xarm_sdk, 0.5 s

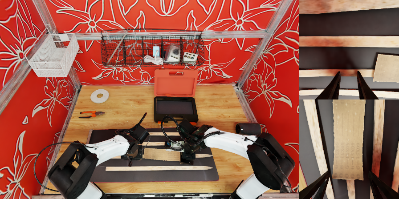R 220 -91 33, 5 22 -97, 99 -11 3, 84. L 219 160 20, 19 2 -98, 0 -100 -2, 37. Camera -124 69 875, 65 0 -76, -1 -100 -1
right.set_servo_cartesian([219.5, -90.9, 32.8, 178.2, -12.8, 84.3])
right.set_gripper_position(741)
left.set_servo_cartesian([219.1, 160.5, 20.4, -178.7, -10.8, -0.4])
left.set_gripper_position(325)

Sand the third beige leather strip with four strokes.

right.set_servo_cartesian([219.5, -79.3, 32.3, 179.6, -11.4, 82.9])
right.set_gripper_position(650)
left.set_servo_cartesian([219.1, 160.5, 20.2, -178.7, -10.7, -0.4])
left.set_gripper_position(327)
